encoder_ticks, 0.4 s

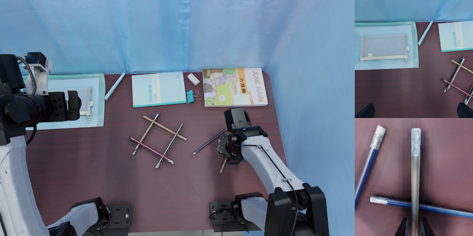R joints 6 76 36 -46 2 32, 202 -214 20, 8 -3 -100, -44 -90 -1, 18. L joints 12 76 99 -84 7 10, 273 267 313, 50 -1 -87, -1 -100 1, 95. Camera 15 -13 867, 35 -2 -93, -4 -100 1
2122,2916,2461,1528,2073,2415,18,2187,2909,3169,1095,2130,2165,95

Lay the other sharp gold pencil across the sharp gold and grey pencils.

2122,2925,2456,1532,2073,2418,18,2187,2909,3169,1095,2130,2165,95
